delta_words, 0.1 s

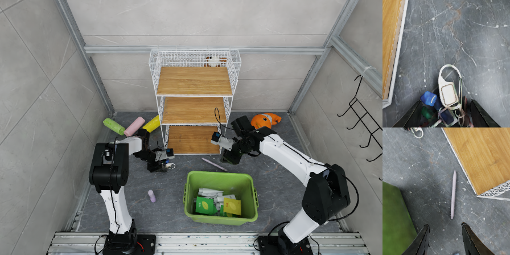R 146 733 450, -42 89 20, 45 2 89, 41. L -141 869 483, 54 84 5, 9 0 -100, 59. Camera 883, 0 76 65, 100 0 0

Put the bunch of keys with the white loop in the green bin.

R left 11 down 24 away 20 tipaway 2 cw 1 tipleft 3 close 1 L left 2 down 3 near 3 tipnear 1 tipleft 1 close 41
